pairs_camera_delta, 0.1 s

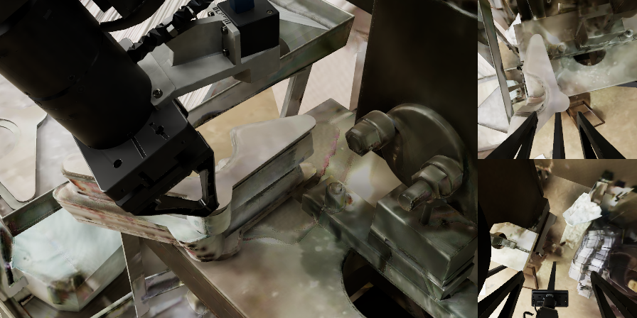R 414 30 196, 22 33 92, 88 34 -33, 93. L -38 12 491, 42 48 77, 46 62 -64, 57. Camera 460, 0 -71 -70

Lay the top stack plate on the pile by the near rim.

R: position x=+0 y=+0 z=+0 | L: position x=+3 y=-3 z=-1 rotation rx=+0.9 ry=+0.5 rz=-1.0
